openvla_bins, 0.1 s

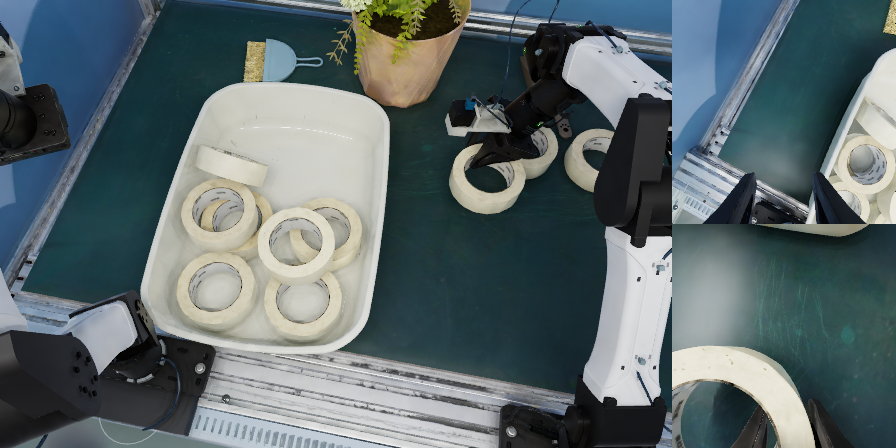R 234 -116 841, -49 45 75, -9 -88 47, 26. L -355 -105 607, -14 0 99, 95 -28 14, 42. Camera 746, 0 -47 -88

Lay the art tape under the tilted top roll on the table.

128 129 130 128 128 128 0 128 128 128 128 128 128 114
